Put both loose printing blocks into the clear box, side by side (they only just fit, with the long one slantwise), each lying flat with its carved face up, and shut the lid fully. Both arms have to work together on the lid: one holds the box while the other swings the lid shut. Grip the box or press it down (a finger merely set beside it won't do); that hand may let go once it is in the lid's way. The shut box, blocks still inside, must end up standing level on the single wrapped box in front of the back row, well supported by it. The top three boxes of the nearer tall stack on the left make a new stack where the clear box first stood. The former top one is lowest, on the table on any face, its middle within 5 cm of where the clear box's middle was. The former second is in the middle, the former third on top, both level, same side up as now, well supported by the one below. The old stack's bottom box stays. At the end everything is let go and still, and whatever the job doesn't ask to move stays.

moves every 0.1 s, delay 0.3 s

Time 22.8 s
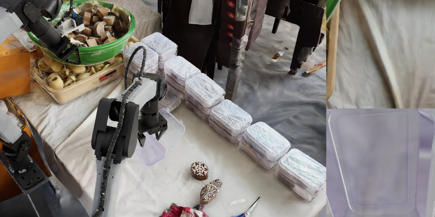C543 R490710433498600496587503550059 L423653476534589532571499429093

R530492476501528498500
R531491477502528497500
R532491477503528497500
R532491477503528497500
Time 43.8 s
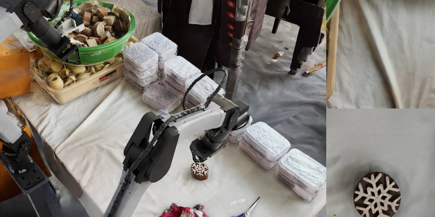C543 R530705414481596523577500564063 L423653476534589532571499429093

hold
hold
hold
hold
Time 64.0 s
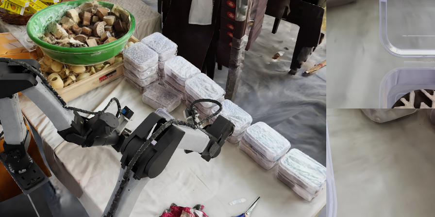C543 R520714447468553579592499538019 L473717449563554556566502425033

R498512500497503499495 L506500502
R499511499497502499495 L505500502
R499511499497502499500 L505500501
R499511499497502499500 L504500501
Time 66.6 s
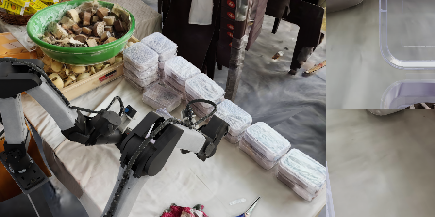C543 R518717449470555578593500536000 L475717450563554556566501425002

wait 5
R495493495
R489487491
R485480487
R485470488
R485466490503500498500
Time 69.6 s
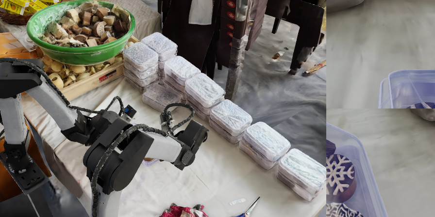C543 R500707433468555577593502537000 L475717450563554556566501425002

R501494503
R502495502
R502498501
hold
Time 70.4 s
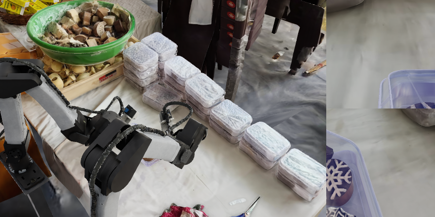C543 R500706433470555578593500536000 L475717450563554556566501425002

L500499500500500500525
L501500500500501500516
hold
hold
hold
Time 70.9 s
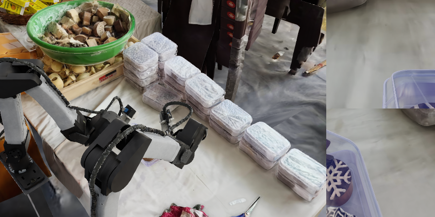C543 R500706433470555578593500536000 L475717451563553557566502425025

L493493492
L485486485
L476477481
L473469483
L474471491501495498500
R495502497 L472471499502495501500
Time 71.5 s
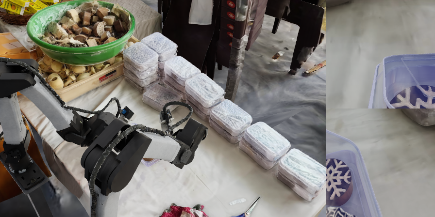C543 R500706433470555578593500536000 L471715445565555553562502422025

R491505494 L470471505504495504500
R488507492 L471470508504496505500
R487507493 L486475520507498507500
R487506495 L501482533509501510500
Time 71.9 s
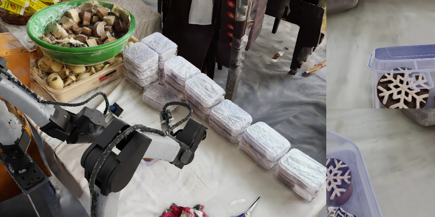C543 R499706432470555578593500536000 L465704441567553552561500421025

R487507495 L514483542511503512500
R491504497 L515485532509504508500
R492505498 L519484528509507507500
R492506499 L521483531509508507500
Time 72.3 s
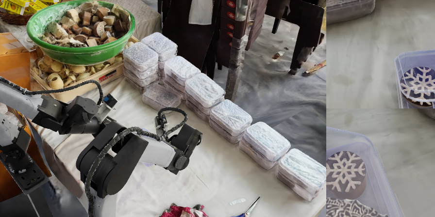C543 R496708430469555578593500536000 L461699446563556554561508421025

R489509497 L524480541510508508500
R491507498 L521480532509507505500
R492506499 L521481530509508506500
R493504500 L522482533509508507500
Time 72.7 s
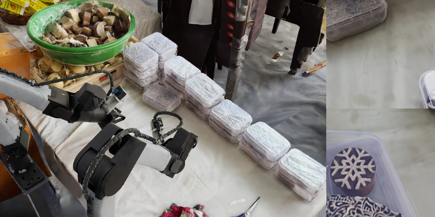C543 R492711428469555578593500537000 L465697458560559555555520419025

R491506499 L525480542510508508500
R493505499 L519482533509506505500
R492505499 L518484531509507506500
R491505499 L518485532509507507500
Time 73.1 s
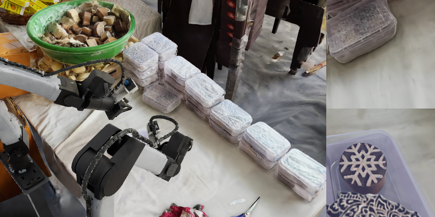C543 R489713427469555578593500537000 L471693467559560554546530417025

R490508499 L516486529507505505500
R491509499 L511488520506502502500
R494512500 L505491509504501500500
R494515499 L505492507503500499500
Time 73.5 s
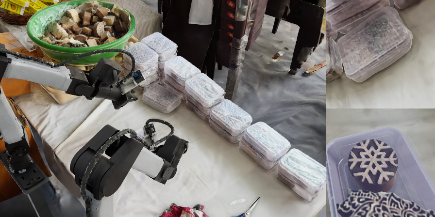C543 R487715427469555578593500537000 L475691476558561554538538416025

R495515498 L505491508502499498500
R496515498496500502500 L505491508502499497500
R498506496496500502500 L505492508502499497500
R500498495496500502500 L503494507
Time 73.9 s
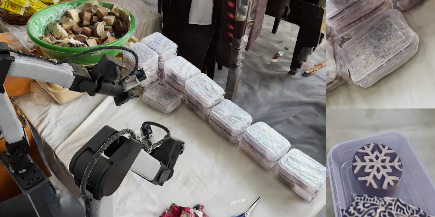C543 R486715427470552580593496537000 L475691476558562553535540415025

R511496487498495504500 L503495505
R522494479502489505500 L503495503
R520495483504489504500 L502496502
R515501479505483506500 L501498501
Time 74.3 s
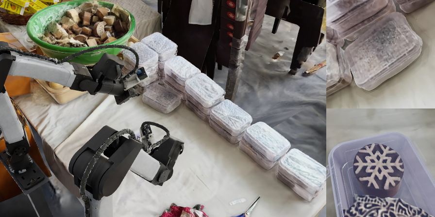C543 R486715426469554579593498537000 L476690478558561554536541416025

R507508476505479508500
R507508477506480508500
R503512480507483508500
R491516484506484508500
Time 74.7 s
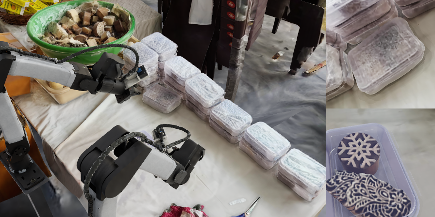C543 R496712422464550579590497543000 L477689478559559555537541416025

R488518488505485509500
R490516490504488508500
R493508492504492507500
R491505495503495507500
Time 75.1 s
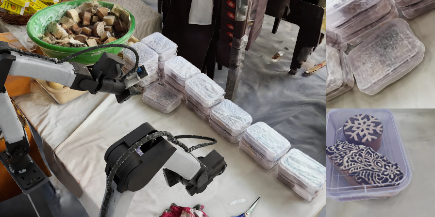C543 R501718418450546573582497558000 L477688478559559555537541416025

R489504498502497507500
R490507500501498507500
R490508502501499507500
R490510502501499507500
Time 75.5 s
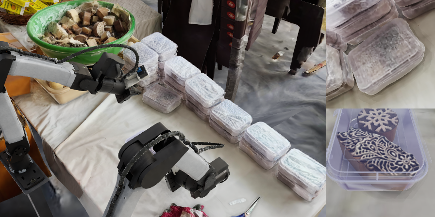C543 R501720416445544571578495563000 L477688478559559555537541416025

R489510503501499507500
R488509501500499508500
R489508499499499509500
R490506498499499509500
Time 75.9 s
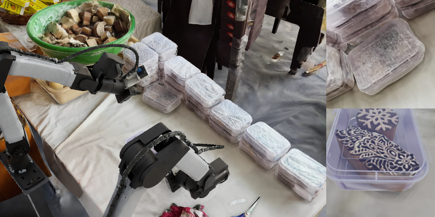C543 R501721417445543572577493563000 L477688478559559555537541416025

R490505498499499509500
R491504498499500508500
R491503498499500508500
R492503498499500507500
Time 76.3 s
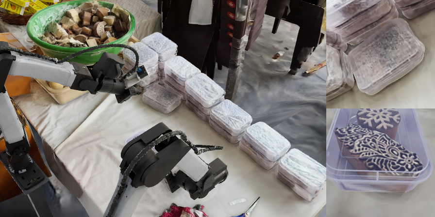C543 R500722418445543572577494563000 L477688478559559555537541416025

R493502498499500506500
R495501498499500504500
R497500499
hold
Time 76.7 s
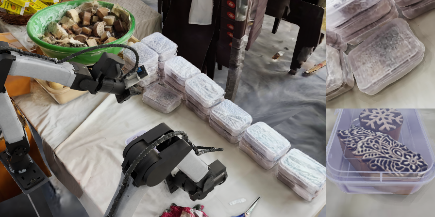C543 R499723418442540572577497564000 L477688478559559555537541416025

hold
hold
hold
hold
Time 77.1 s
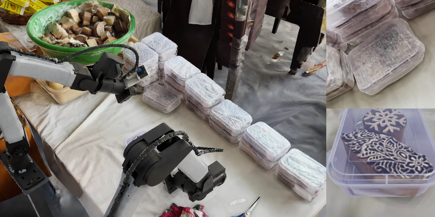C543 R498723417442539571577500563000 L477688478559559555537541416025

R500501502500500499540
R500502505500500499540
R499502508500499499540
R500503510500500498540
R502502508501500498540
R505501506501501498527
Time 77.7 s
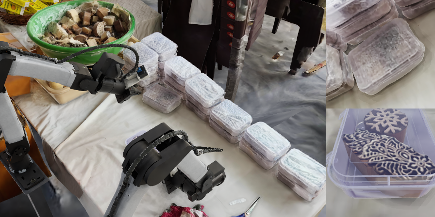C543 R497723418441539571577501564043 L477688478559559555537541416025

R505501503501501498511
R505501502
R504501502
R504501502
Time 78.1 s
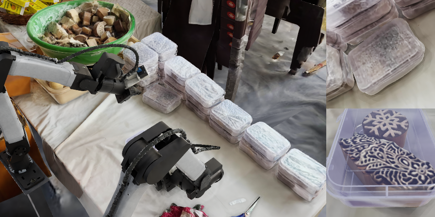C543 R496723419441539571577502564093 L477688478559559555537541416026

R500502506
R495502510
R492502512
R491501513
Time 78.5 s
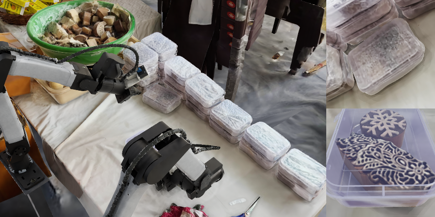C543 R497724420441539571577500563093 L477688478559559555537541416026

R495499511
R498499507
R499499506
R498500506498501498500
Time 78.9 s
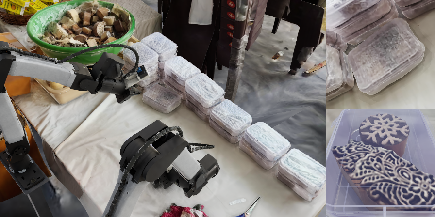C543 R494724424440537571577500564093 L477688478559559555537541416026

R497500507498501497500
R496500508498501497500
R498500505498501497500
R500500503497501497500
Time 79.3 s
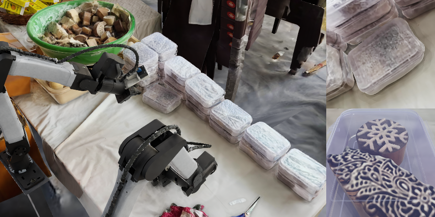C543 R493724425440536571577500564093 L477689478559559555537541416026

R501500501497501497500
R501500500497501497500
R501500500497501497500
R501500500497501497491
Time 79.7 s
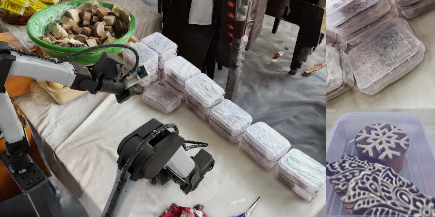C543 R492724427440536571577500564093 L477689478559559555537541416026

R501500500498501497491
R501500500498501498482
R501500500499501498482
R501501500499500498482
R502501500500500499491
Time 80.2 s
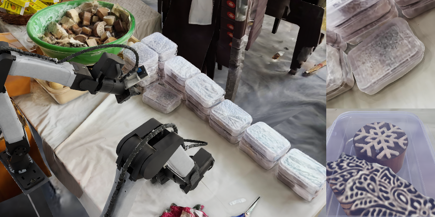C543 R492724427441538571577500564088 L477689478559559555537541416026

R502501500500500499491
R502501500500500499491
hold
hold
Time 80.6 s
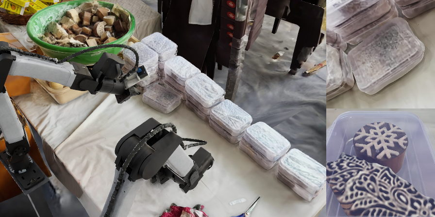C543 R491724427441538571577500564088 L477689478559559555537541416026

hold
R501489500
R501478500
R503466509
R505456519502501500490
R507457534505501502490
R507461543507502503490
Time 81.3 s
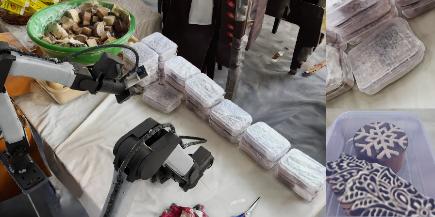C543 R492722426443543570578502563088 L477689478559559555537541416026

R507467547507502504490
R508472549508502504490
R510477551508502504490
R510481550507502505490
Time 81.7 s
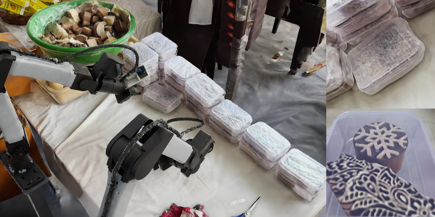C543 R494714436446545571580501561088 L477689478559559555537541416026

R509484551507502505490
R509483552507501504490
R509483550508501503490
R509484550508501502490
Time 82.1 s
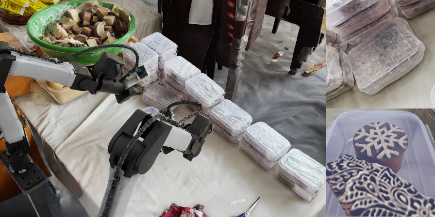C543 R497712450448544573582502557088 L477689478559559555537541416026

R509486550508501502490
R508487548508500502490
R507489547509499502490
R506489543509499502490
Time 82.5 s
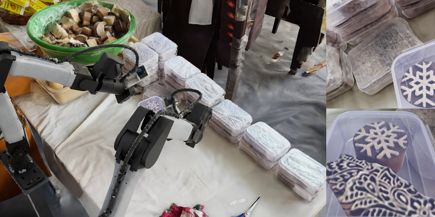C543 R500711462450544575584503554088 L477689478559559555537541416026

R505489540508499502490
R503489534508499502490
R501488529508498502490
R500488524507497502490
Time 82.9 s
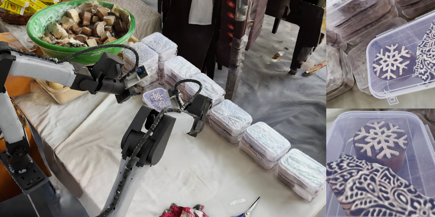C543 R504712475453543577586503551088 L477689478559559555537541416026

R499488521507497502490
R498489518507497501490
R497489516507496501490
R497489516508496501490
